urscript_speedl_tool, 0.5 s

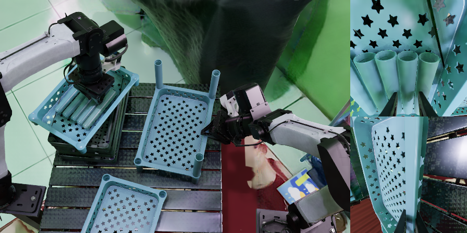R 92 922 440, -70 70 17, 68 72 -15, 11. L -216 848 509, -8 99 -11, 85 1 -52, 30. Camera 988, 0 88 47, 100 0 0

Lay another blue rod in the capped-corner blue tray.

speedl(in_tool([0.000, 0.000, 0.000, 0.00, 0.00, 0.00]), a=5) # right
rq_move(255) # right
speedl(in_tool([0.028, 0.036, -0.097, 0.07, 0.64, -0.12]), a=5) # left
rq_move(162) # left
